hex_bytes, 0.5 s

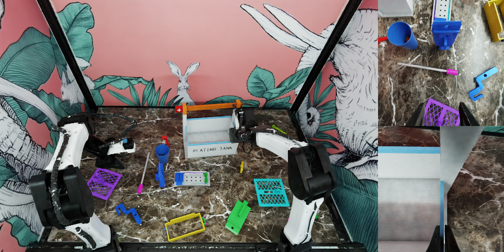R 231 787 612, -7 79 61, 99 0 11, 4. L -242 704 415, 50 87 4, 8 0 -100, 41. Camera 887, 1 76 64, 100 -1 0

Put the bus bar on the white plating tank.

8058017FB8057FB7F9FFF8008008008008008008FD
